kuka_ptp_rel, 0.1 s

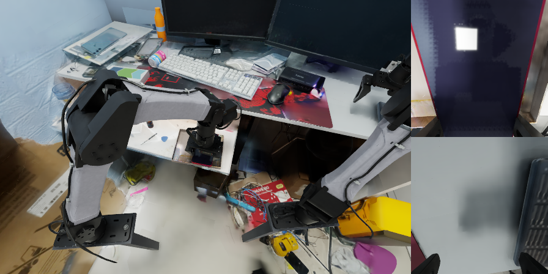R joints -43 114 120 -90 1 -11, 287 -579 211, 8 -6 -100, -53 -85 1, 88. L joints -56 123 92 -62 1 -39, 221 -16 37, -3 3 -100, -31 -95 -3, 73. Camera -89 14 578, 59 -7 -81, -7 -100 3

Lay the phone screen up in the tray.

R: GRIP(87.1)
L: PTP_REL {A1 0.13, A2 0.11, A3 0.21, A4 -0.59, A5 0.05, A6 4.51}
L: GRIP(32.0)
